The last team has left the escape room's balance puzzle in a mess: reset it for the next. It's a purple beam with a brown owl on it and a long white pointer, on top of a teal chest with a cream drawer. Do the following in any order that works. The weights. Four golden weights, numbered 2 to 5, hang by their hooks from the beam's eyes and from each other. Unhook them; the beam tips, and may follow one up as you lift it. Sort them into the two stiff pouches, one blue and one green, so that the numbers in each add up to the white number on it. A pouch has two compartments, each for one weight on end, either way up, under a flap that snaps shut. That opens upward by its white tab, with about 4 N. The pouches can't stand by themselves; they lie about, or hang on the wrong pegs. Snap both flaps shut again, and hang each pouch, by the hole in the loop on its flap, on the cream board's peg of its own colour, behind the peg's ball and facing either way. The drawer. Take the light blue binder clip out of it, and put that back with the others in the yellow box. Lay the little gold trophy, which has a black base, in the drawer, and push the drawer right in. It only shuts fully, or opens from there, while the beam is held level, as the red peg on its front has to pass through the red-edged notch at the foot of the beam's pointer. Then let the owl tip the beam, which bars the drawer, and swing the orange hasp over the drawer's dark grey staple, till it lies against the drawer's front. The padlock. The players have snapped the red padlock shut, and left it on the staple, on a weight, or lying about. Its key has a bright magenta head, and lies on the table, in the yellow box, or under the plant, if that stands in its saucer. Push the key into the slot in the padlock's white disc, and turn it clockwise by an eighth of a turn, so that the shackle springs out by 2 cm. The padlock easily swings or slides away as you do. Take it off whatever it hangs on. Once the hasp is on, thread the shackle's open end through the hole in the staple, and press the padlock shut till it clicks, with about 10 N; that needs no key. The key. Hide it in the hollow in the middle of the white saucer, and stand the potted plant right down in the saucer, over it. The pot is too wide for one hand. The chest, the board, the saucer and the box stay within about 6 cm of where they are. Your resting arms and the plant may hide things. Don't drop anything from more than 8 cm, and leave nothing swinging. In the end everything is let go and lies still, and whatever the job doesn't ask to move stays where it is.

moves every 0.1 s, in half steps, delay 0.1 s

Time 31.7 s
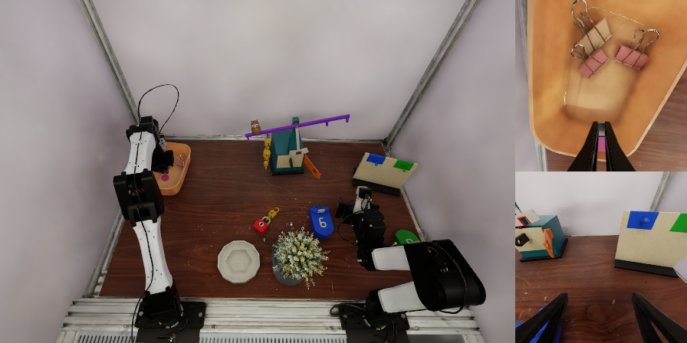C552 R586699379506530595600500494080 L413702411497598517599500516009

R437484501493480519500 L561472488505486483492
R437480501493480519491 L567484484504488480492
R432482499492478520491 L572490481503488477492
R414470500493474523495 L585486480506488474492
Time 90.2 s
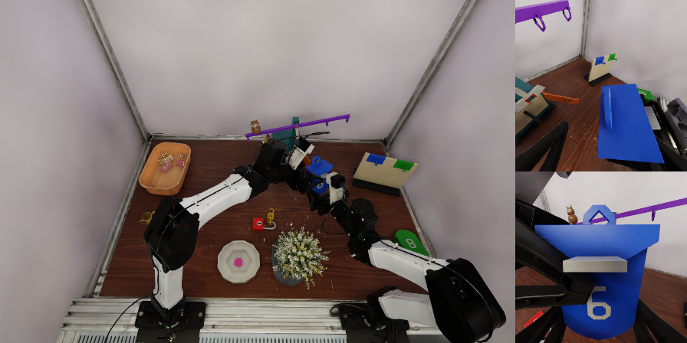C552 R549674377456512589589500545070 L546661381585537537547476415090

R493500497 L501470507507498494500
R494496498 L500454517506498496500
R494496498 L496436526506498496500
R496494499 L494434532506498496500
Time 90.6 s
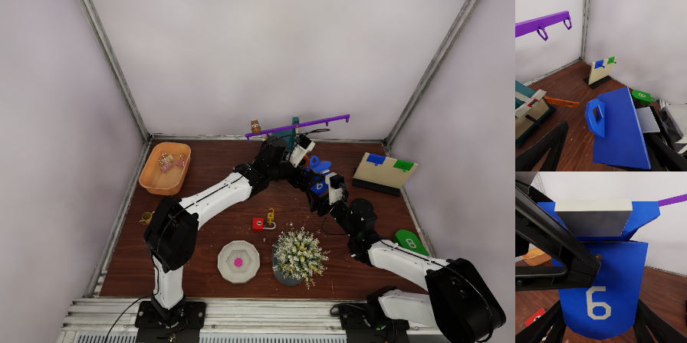C552 R549675377455513588589500545070 L546658381586536537547476415090

R498494499 L485452537
R502494501 L478482539
R504494501 L476500540493502506500
R503494503 L473508541493502506500
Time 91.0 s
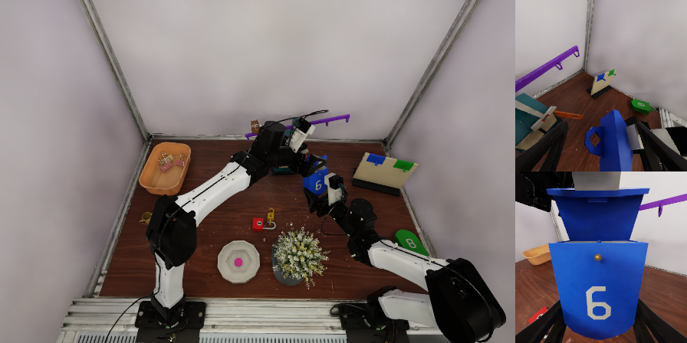C552 R548675377453514587588501547070 L545647387586531540547478415090

R503492503 L471512540495502507500
R503492503 L469520546495502507500
R503492503 L468526548495502507500
R504492501 L475526535496502505500
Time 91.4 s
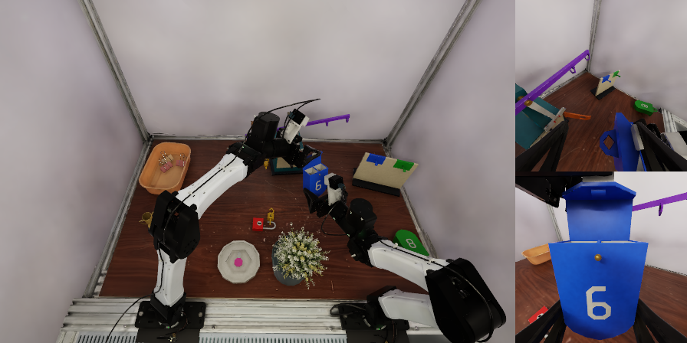C552 R548675377453514587588501547070 L541646394586531540548477415090

R503492503 L484522517496502505500
R502492501 L495516502498504506500
R502492501 L490506487499504504500
R502494501 L485502479
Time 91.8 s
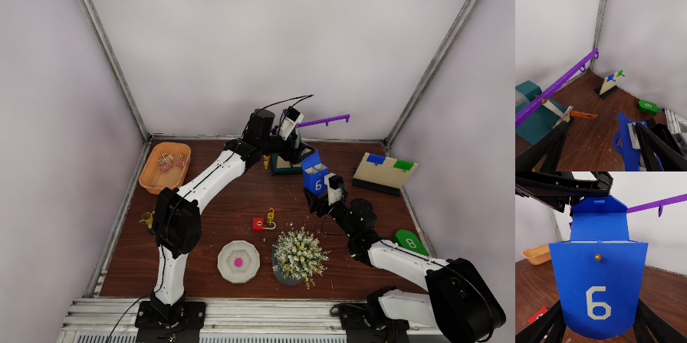C552 R548675377453513587588500547070 L539648398586532540549476416090

R502494501 L480500475
R502496501 L475492471
L475476471
L475468471
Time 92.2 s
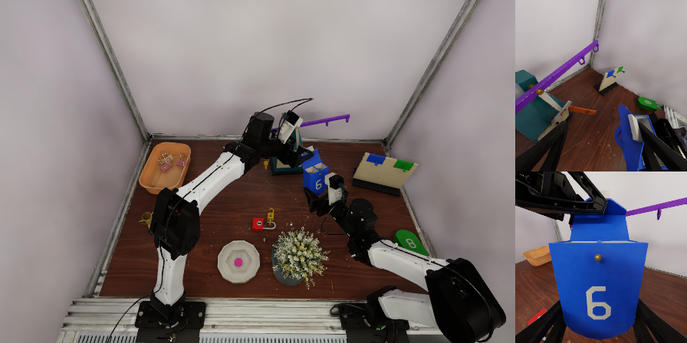C552 R548674377453512588588500547070 L538651396585535539549475416090

R502504501 L474470473
L476476473
L477482476
L480484481
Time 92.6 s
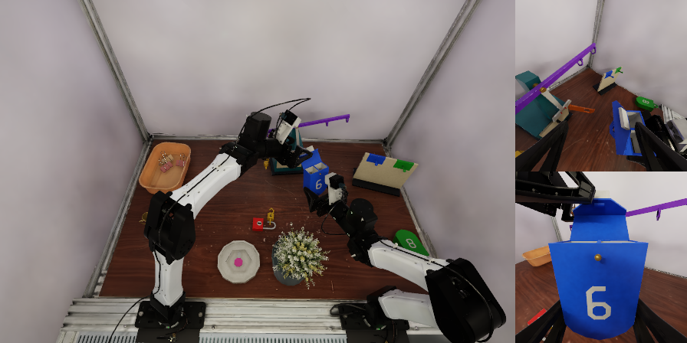C552 R548674377454512588588500547070 L536649394585534539549476416090

L483484484
L485486488
L486486486
L486488486
L486486486
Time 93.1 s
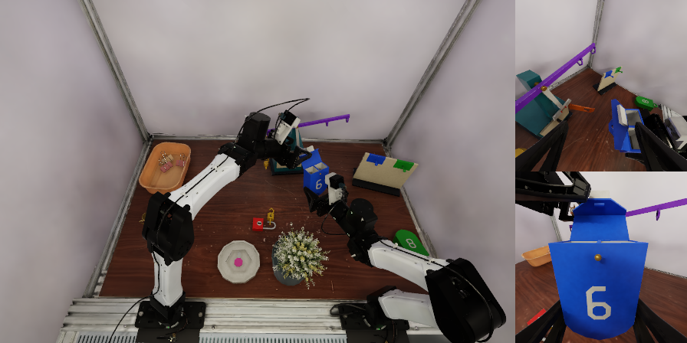C552 R548674377454512588588500547070 L535648393585534539549476416090

L489486489
L494490493
L497498497
L498506499
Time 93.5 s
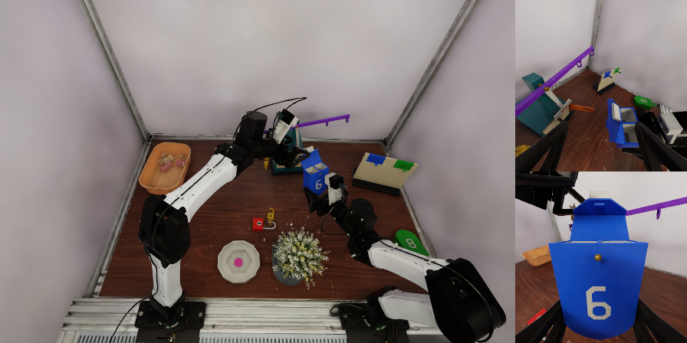C552 R548674377454512588588500547070 L534646391586533539548477415090

L500508500
L500504500
L502502501
L502500501
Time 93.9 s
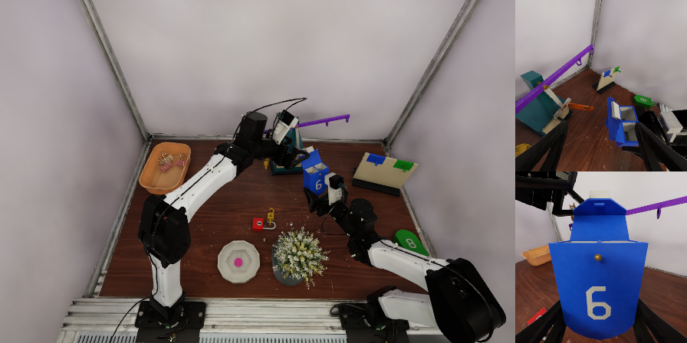C552 R548674377454512588588500547070 L533646391586534539548477415090

hold
L477504482503496499500
L454508464503492499500
L456502465503492497500
L459488467514480491494
L464496466520468488494
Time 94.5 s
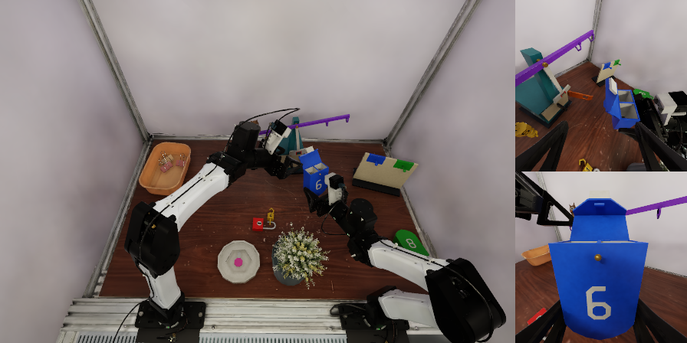C552 R548674377454512588588500547070 L527651385584536539550475417089

L471510469515468489500
L478510480515462489495
L477512493519454486495
L472536506516448491492
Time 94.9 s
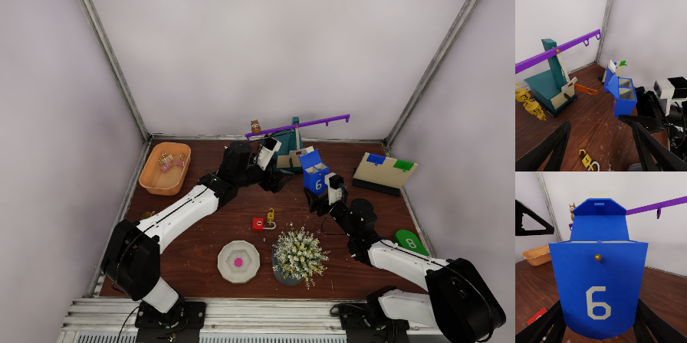C552 R548674377454512588588500547070 L521656377579533552560479423081

L471544523516442493494
L474542548515440495492
L476546561512440498495
L482534555510452497500
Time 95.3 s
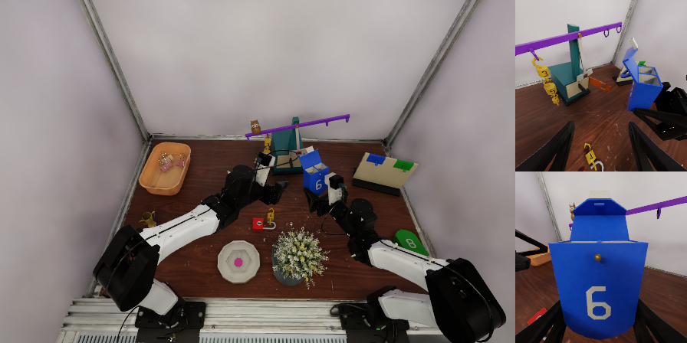C552 R548674377454512588588500547070 L517666377564531571577483438071

L483548558506454500494
L484556556507454503494
L490550548506460502500
L490556552507458503495
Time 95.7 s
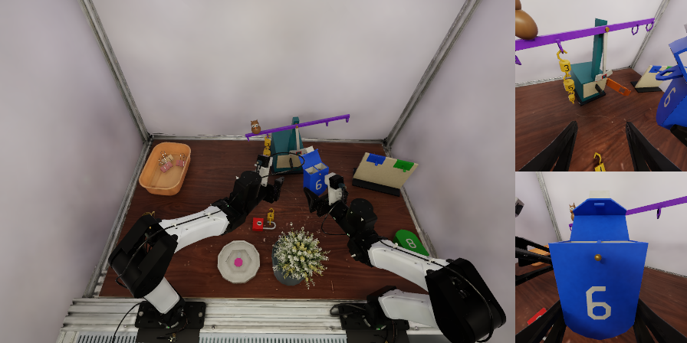C552 R548674377454512588588500547070 L515675385547530583588487455065

L489552556509454504495
L493538551510462502500
L495536556513460501495
L496526565517456500495
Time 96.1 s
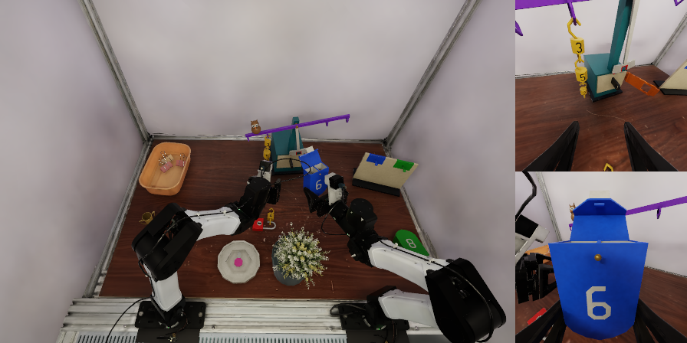C552 R548674377454512588588500547070 L513686391530533590595493471059

L501516556516462498500
L499526551514462501494
L497524546514464501494
L500524548514466501500
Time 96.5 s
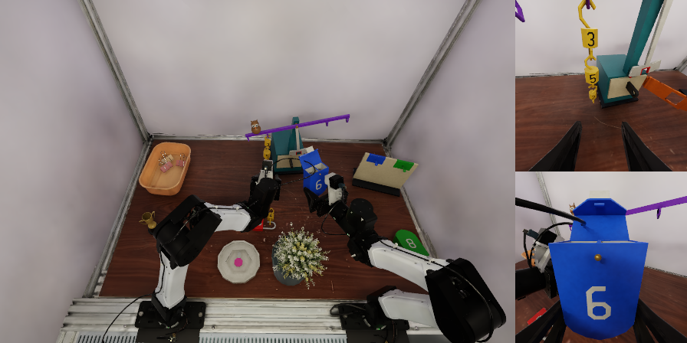C552 R548674377454512588588500547070 L513692400514528595599497486052

L499522536511472500500
L498520527508474501500
L501516524509478499500
L504518523509480499500
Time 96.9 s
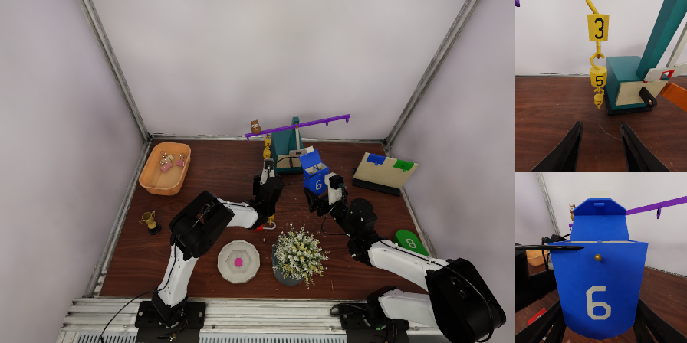C552 R548674377454512588588500547070 L512695405502525597600500498051

L503522519506482500500
L503524514504484501500
L505520515504484501500
L506520513504486500500
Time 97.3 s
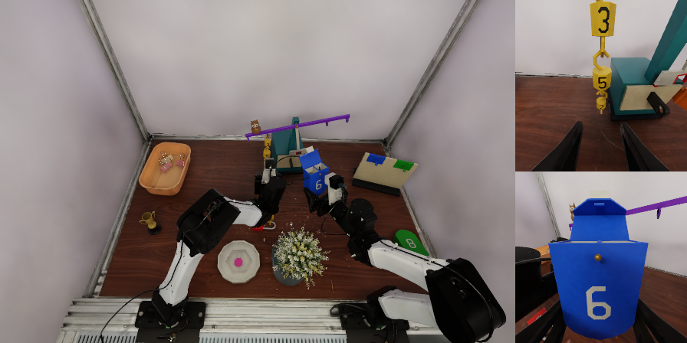C552 R548674377454512588588500547070 L512697408495522597600501505051

L504524512504486501500
L504524506502490501500
L505518504502492501500
L506514502503494499500
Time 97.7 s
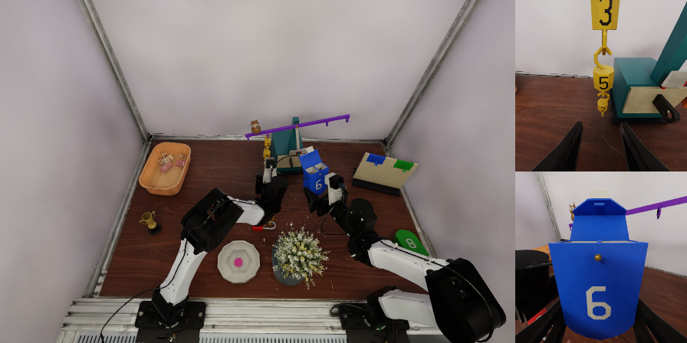C552 R548674377454512588588500547070 L511698410491521597600501509051

L508512501503494499500
L508512501503494499500
L508514501
L506514500
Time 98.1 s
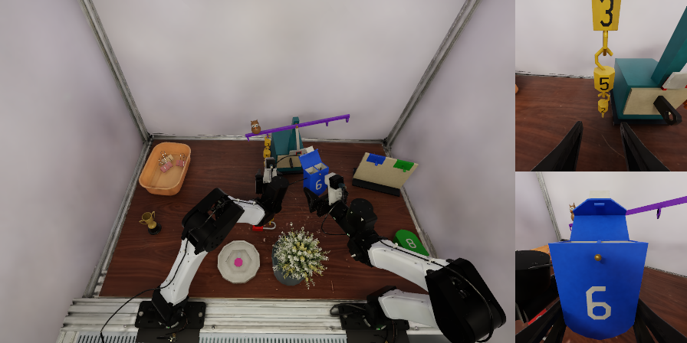C552 R548674377454512588588500547070 L512698410490521597599501510051

L503508499
hold
L500496500
hold
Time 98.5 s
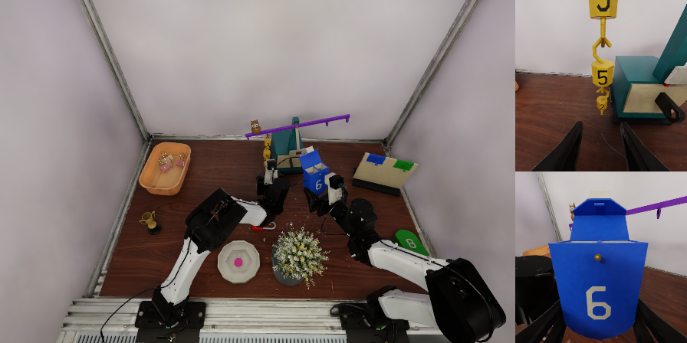C552 R548674377454512588588500547070 L512700410488520597599501512051

hold
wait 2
L500504517500502500494
L497508533500502500494
L496510543499502502491
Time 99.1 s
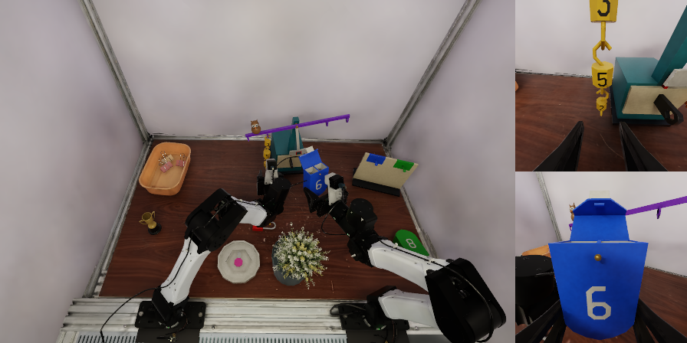C552 R548674377454512588588500547070 L513700411488520597599500512047

L494514543497502501493
L486514540
L489512528496502505500
L491514522496504505500
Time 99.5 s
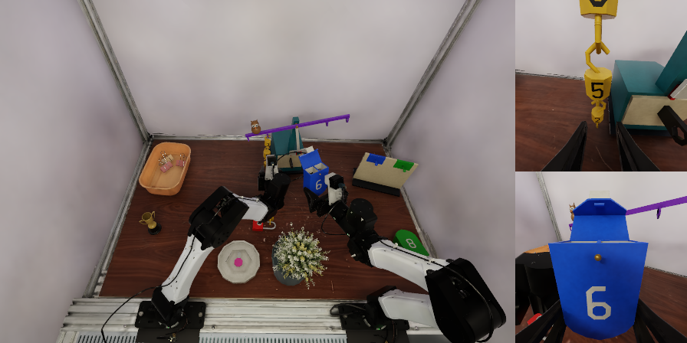C552 R548674377454512588588500547070 L513700416488519598599498512039

L494516521495504507500
L493516523495504507500
L490516526495502507500
L490516526495502507500
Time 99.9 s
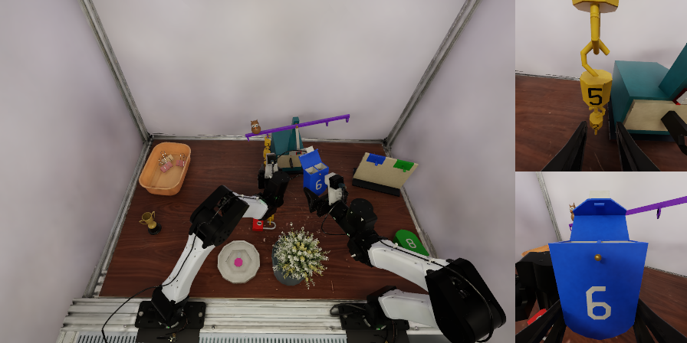C552 R548674377454512588588500547070 L513700419489518598599498512039

L489516522495502507500
L490516515495502507500
L492514510493502506500
L493512508495502507500
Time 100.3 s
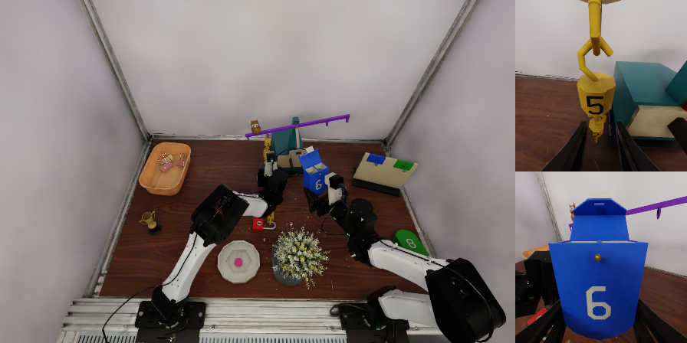C552 R548674377454512588588500547070 L513701421489518598599498512039

L493512508495502507500
L491512507495502507500
L491512505496502505500
L494508504
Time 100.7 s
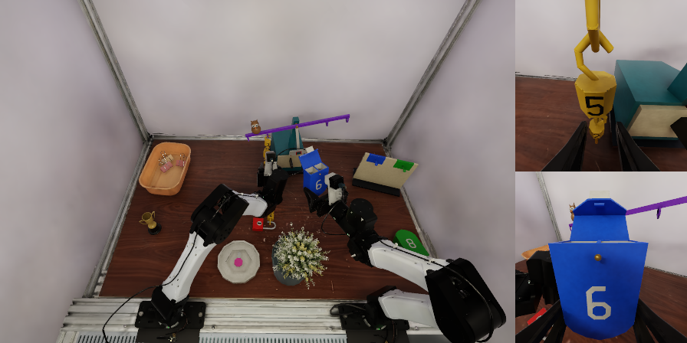C552 R548674377454512588588500547070 L512702422489520597599500512039

L499506502
L503504499
hold
hold
